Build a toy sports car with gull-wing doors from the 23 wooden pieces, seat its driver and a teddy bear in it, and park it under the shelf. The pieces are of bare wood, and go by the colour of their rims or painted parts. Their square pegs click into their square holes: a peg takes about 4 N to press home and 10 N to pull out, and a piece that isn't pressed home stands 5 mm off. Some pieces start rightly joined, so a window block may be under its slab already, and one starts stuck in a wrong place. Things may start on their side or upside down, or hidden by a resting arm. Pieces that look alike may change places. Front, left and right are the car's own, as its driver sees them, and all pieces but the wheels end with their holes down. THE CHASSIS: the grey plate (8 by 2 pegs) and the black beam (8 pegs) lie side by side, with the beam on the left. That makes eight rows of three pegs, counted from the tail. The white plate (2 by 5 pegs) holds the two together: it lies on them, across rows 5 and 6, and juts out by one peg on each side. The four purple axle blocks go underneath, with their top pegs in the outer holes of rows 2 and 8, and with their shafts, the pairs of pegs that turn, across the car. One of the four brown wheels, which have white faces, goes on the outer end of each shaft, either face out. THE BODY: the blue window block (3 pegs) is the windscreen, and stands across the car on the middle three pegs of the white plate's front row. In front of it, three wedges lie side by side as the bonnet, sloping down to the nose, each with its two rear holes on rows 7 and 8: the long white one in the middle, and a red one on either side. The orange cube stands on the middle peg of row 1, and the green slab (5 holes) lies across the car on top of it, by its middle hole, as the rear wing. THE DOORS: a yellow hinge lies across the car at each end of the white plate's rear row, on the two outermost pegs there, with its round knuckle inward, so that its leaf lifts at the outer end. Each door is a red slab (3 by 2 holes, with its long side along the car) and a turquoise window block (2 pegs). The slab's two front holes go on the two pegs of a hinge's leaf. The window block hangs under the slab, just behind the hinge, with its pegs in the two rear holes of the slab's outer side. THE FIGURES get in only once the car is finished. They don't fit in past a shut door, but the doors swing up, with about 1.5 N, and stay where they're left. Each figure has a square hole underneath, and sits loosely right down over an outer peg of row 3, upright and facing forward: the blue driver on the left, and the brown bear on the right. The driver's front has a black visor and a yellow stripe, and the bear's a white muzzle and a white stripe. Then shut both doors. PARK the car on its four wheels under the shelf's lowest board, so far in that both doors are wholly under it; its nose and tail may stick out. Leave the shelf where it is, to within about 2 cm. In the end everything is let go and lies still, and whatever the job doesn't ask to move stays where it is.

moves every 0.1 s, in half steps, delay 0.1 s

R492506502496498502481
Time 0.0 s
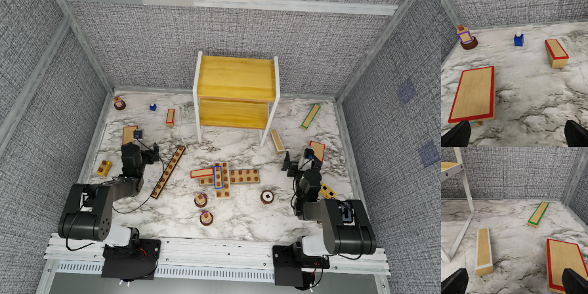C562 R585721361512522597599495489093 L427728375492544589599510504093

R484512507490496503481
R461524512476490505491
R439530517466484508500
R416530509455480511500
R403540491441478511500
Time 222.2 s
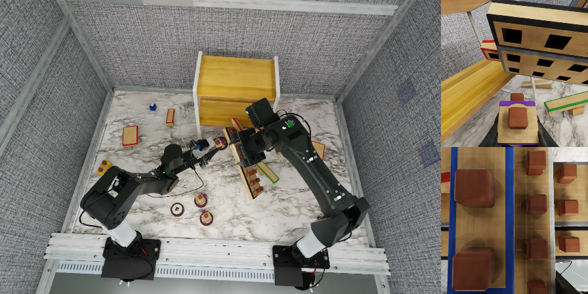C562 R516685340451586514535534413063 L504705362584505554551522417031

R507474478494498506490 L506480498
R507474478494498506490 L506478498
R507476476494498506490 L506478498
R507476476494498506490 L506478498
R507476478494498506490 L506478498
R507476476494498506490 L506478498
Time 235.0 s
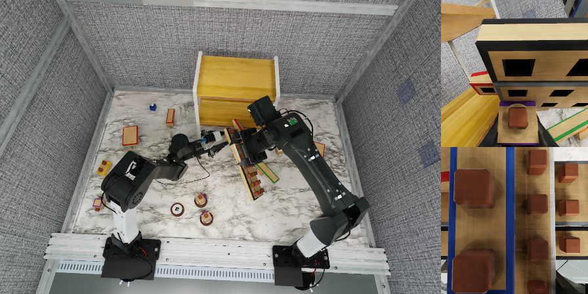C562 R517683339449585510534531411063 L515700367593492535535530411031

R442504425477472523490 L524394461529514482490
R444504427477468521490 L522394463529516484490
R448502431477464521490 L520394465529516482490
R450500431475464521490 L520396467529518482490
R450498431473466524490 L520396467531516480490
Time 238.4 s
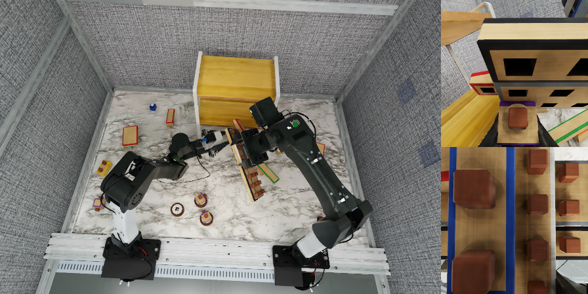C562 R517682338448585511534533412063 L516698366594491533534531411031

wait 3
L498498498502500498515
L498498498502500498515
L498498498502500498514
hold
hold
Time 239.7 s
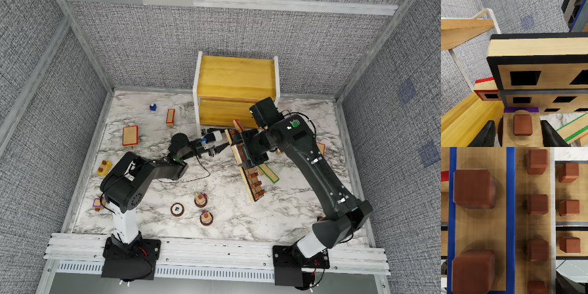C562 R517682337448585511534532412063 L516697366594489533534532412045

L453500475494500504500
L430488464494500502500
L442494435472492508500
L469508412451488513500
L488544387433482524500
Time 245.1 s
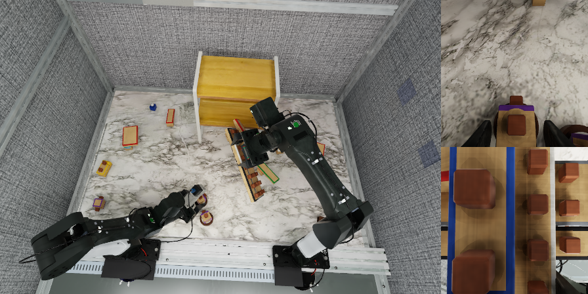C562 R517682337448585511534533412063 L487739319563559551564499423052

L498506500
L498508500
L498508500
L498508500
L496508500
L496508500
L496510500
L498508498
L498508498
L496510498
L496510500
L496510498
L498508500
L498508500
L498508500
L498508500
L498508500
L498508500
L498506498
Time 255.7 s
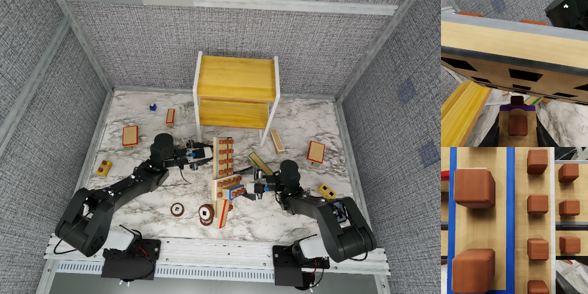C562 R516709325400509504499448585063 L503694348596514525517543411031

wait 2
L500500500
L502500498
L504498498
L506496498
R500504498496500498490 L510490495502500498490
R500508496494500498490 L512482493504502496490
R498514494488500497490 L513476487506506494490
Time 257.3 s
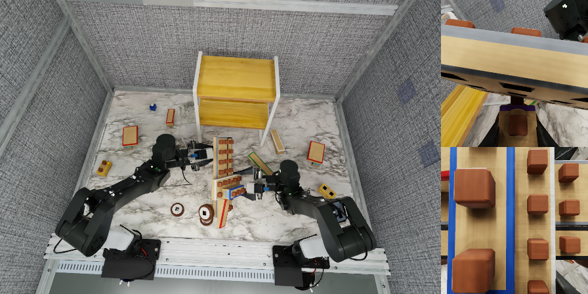C562 R516709325401509505499449586063 L504695348596515525517543411031

R507532524473518491490 L519456447511526489490
R507532524473518491490 L519456447511526489490
R507530522475518491490 L517456451515534487490
R505530520475518491490 L517458451519542483490
R505530518475516491490 L518458455523548481490
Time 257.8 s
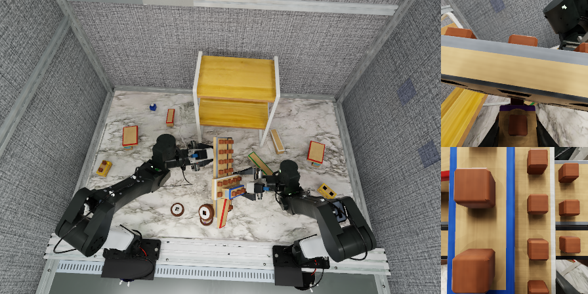C562 R516710325401509505499450586063 L504694347596515525516543411031

R505530516475514491490 L518458457525554481490
R503528512478512493490 L516458457527552480490
R502528506478508493490 L514456457529550480490
R500528500478504493490 L516454459529548480490
R498528494476502493490 L516454463531546482490
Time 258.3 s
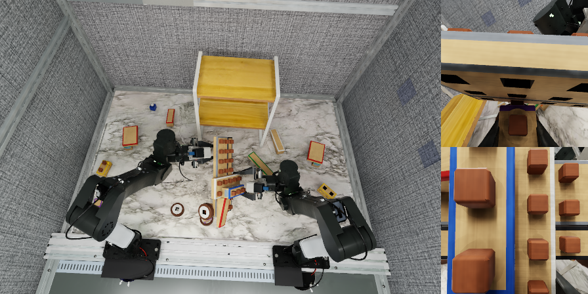C562 R516710325401510506500450587063 L505695349599509511506546412031

R495530486474498493490 L518448461529536484490
R495534478472496494490 L518442459525524487490
R495536478467496492490 L516440457525518487490
R495540476462496492490 L520440455525518487490
R495538476460496492490 L520440457527518486490
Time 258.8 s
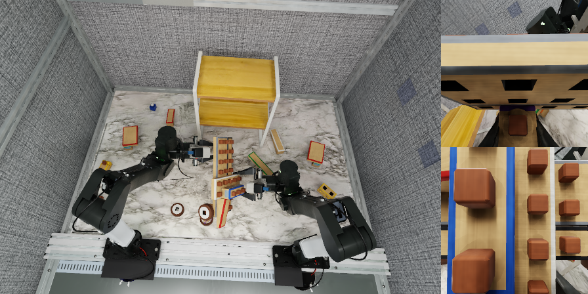C562 R516710325401509505500450586063 L507694349600505502499550413031

R493538474458496494490 L518440457529518484490
R491540476460496494490 L518442457525516483490
R489542479462498496490 L518442457523514483490
R491544480465498492490 L516442457521514485490
R493544480467500488490 L516442457519514489490
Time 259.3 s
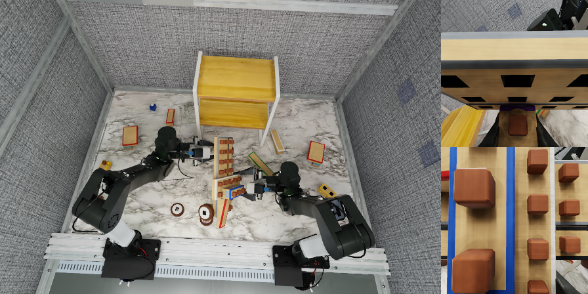C562 R516710325400507505501449586063 L507693348600504502500551414031

R497542484469498484490 L518442459520516493490
R501540486469496482490 L518442459518520495490
R501536488471494486490 L516438461520522493490
R499534490469492490490 L516436461520522491490
R495538484468494494490 L514442459517520487490
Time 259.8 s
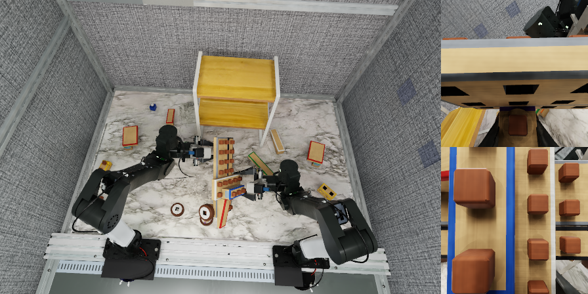C562 R517710325401510505499449586063 L507694349600506502498552414031

R493538480466494496490 L514446457517520485490
R491538478464496494490 L514446455517518485490
R491540474462498492490 L514448455517516485490
R493532478468498494490 L510460463511512489490
R495524484476500495490 L506470472508508492490
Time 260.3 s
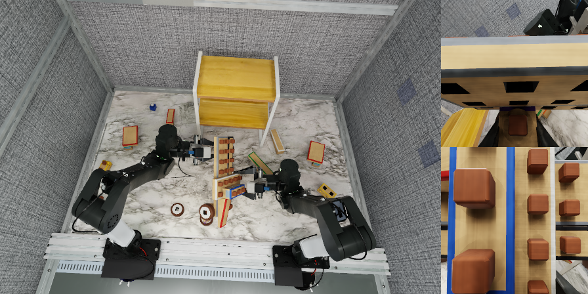C562 R517710326401509504499448585063 L507693349600505501498552415031

R496508492490500499490 L499484486504502496490
R498494498502500500490 L494498498498496498490
R498496498 L494498496
R498498494 L496498494
R498498494 L496498492
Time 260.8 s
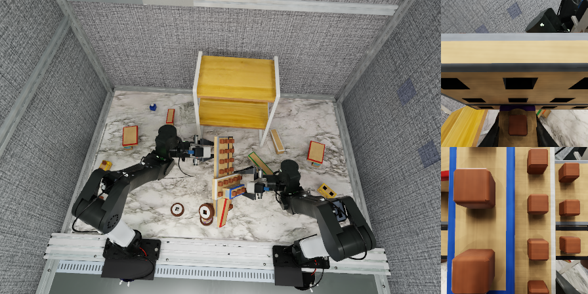C562 R517709326401509506500447585063 L507693349600505502499552414031

R498498494 L496498492
R498498494 L496498492
R498498494 L496498492
R498498494 L496498492
R498498494 L496496492
R498496496 L498496494
R498496498 L498494496
R498496498 L498494496
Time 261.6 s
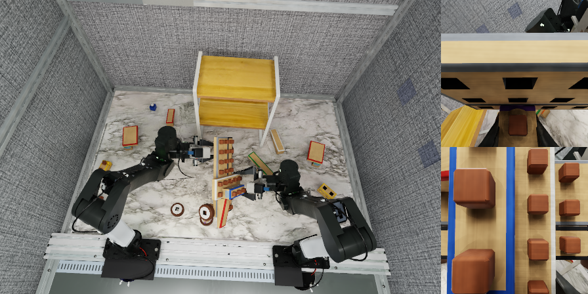C562 R517710325401509505499448586063 L507693348600505503500551414031

R498496498 L498494496
R498496498 L498494496
R498496498 L498494496
R498496498 L498494496
L498494496
L500496498
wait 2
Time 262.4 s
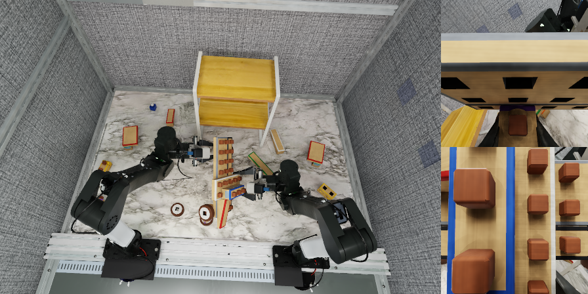C562 R516709325401509505499448585063 L507693348600505503500551414031

hold
L500498500500500500515
L500498500500500500515
L500498500500500500514
R502496506
R504496508
R504496508
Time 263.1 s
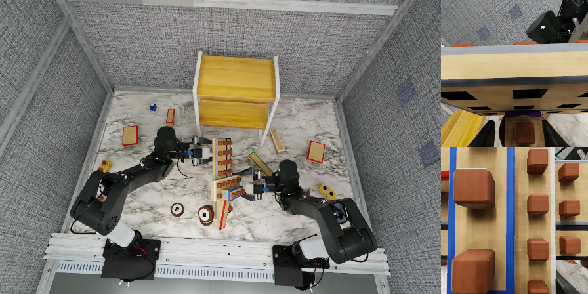C562 R516710324401510503498449586063 L507692348600504503500552414045

R504496508
R504496508
R504496508 L490500499
R502496506 L478496495
R502496506 L443486491
R500496506 L413482489498498502500
R500496506 L374486511494480508500
R502498504 L354494532491464513500
R502498504 L341512531483454517500
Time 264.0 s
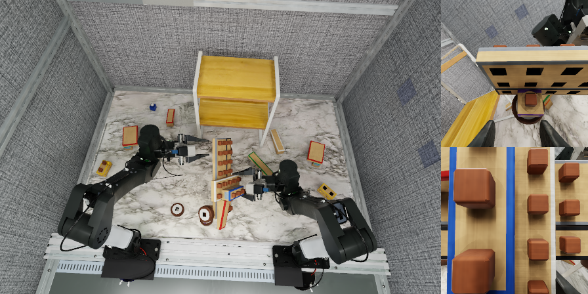C562 R516709324400509503498448586063 L492686349599505512507553416045

R502498504 L341534523473450518500
R502498504 L342550501465448518500
R502498504 L341556485463444518500
L345562458459442518500
L350568438455440517500
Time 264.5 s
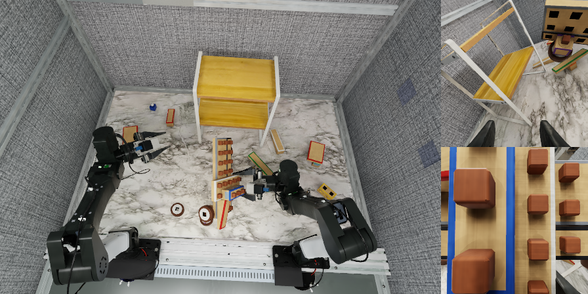C562 R516709324400509504498448586063 L457685354586516549536550421045

L361582418449436513500
L369590405442432507500
L380600394434430502500
L388606390428428496500
L392612394421428490500
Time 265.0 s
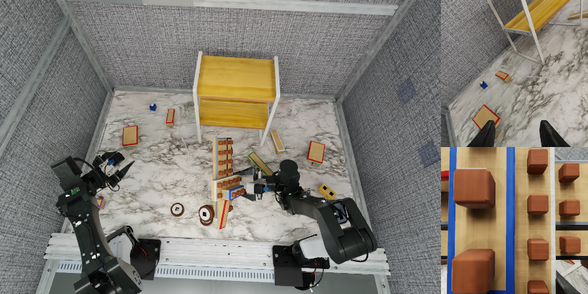C562 R516709325400509504498448586063 L425694340548539578569538439045

L392608400419430486500
L389602408423434486500
L383596416425436486500
L391592416433442484500
L401582415439446485500
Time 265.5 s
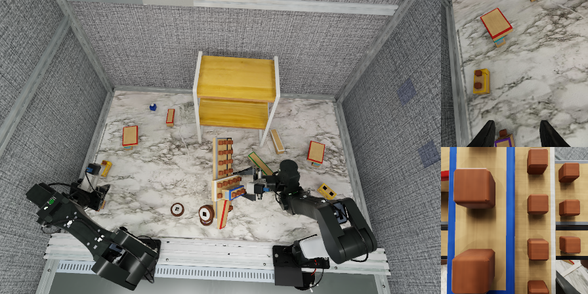C562 R516709325400509504498448585063 L400713323514572568594511469045

L432572438455460490500
L460564464469474492500
L483550485484486495500
L498544494490492493500
L504530498496494492500
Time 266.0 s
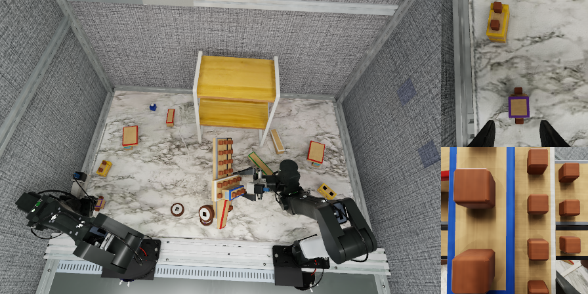C562 R516709325400509504498448585063 L388725314503586551599503489045

L506520500498496492500
L508514500498498492500
L510512497497498490500
L512512497497500490500
L512512497497498490500
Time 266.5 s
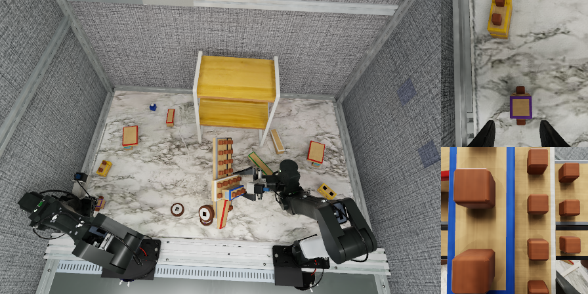C562 R516709325400509504498448585063 L388727314502587550599504490045

L512512497499500490500
L512512497499500488500
L512512499499500488500
L514512499499500488500
L514510499499500490500
L512510499499500490500
L512510499499500490500
L512510499499500490500
L512510497499500490500
L512510497499500490500
L512508499499500490500
L512508499500500492500
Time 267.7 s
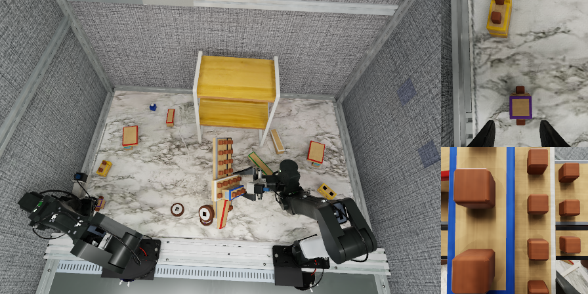C562 R516709325400509504498448585063 L388727314502587550599503490045

L512508499500500492500
L510508499500500492500
L510508499500500492500
L510508499500500492500
L510508499500500492500
L510508499500500492500
L510506499500500494500
L508504500
L508502500
L506500502
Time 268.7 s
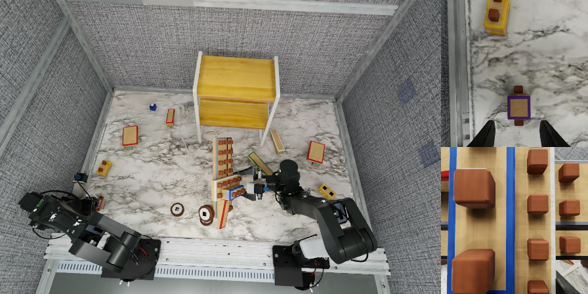C562 R516709325400509504498448585063 L388728314504587549600501490045

L506500502
L506508504502500496508
L506518506502500496508
L505532512
L503540516
L499542518
L495542520
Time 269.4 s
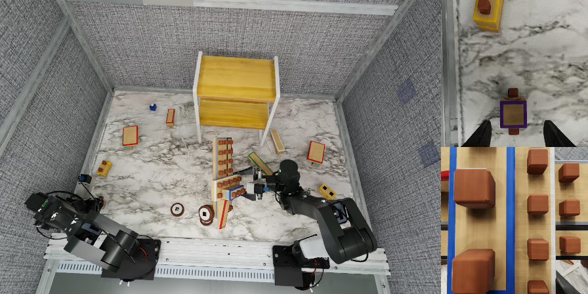C562 R516709325400509504498448585063 L390734314507587548599498490052

L491536521
L491532521502496504500
L489522517502496506500
L489516513502496506500
L488508507
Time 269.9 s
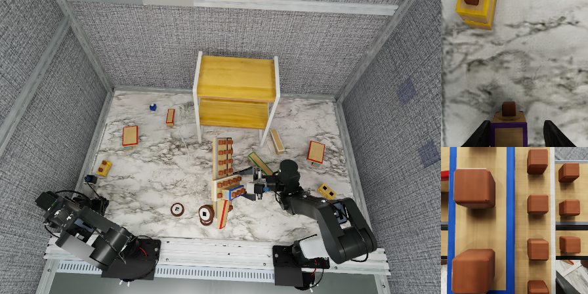C562 R516709325400509504498448585063 L391741317507587549599497490052

L490504503
L494502502
L496504500
L498504498
L498504498
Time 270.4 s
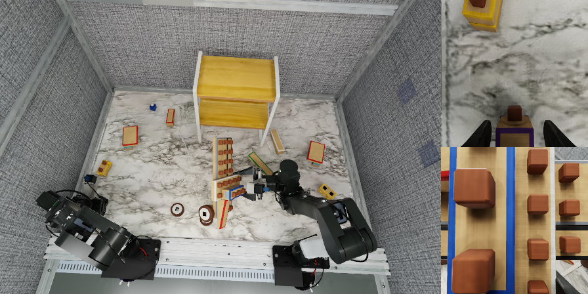C562 R516709325400509504498448585063 L390741318506587550600499491052

L500504498
L500504498
L500504498
hold
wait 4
L500500500500500500460
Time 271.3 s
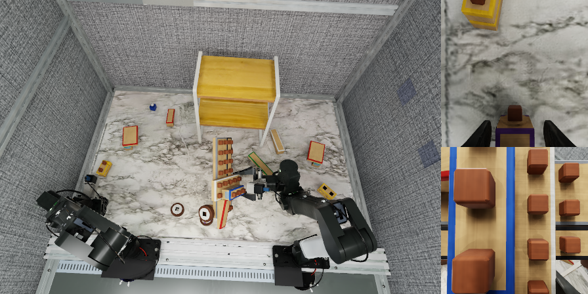C562 R516709325400509504498448585063 L390742318505587549600499491052

L500500500500502500460
L500500500500502500466
L500500500500502498469
L500498500500500498469
L500498500500500500469
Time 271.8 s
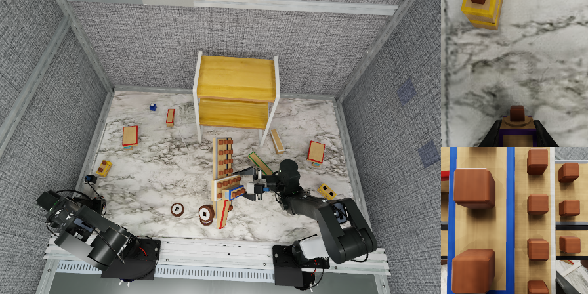C562 R516709325400509504499448585063 L390742318505587549600499491031

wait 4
R500498498506500502490 L500486500
R500496498512500501490 L500474500
R500490492528500500490 L504440508
R499488486542498500490 L509408514
R499480480564498500490 L550394537502504500490
R499478474578496500490 L595400551500506492490
R498480468584496499490 L635420545499506484490
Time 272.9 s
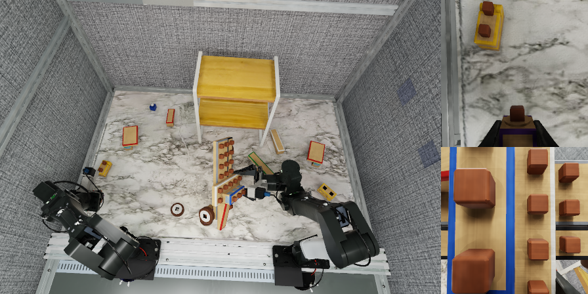C562 R516705324400507505499430572063 L394730323505586550599502486031

R498480464588496499490 L640430530499498480490
R498482466590498501490 L637428518499494474490
R500484468590500501490 L635418519498496470490
R503482474590502501490 L629406523494502462490
R507476476590506501490 L629402523490508457490
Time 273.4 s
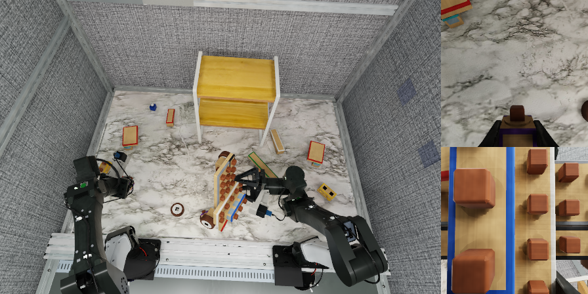C562 R516699319400502504499403524063 L425716329523585547595490472031

R517456489586516505490 L632398525481514453490
R528442500583524509490 L640400524475522449490
R547428523547534517490 L648400524469528448490
R563418545513542523490 L652402524465532448490
R567420546484538529490 L656408525459534446490
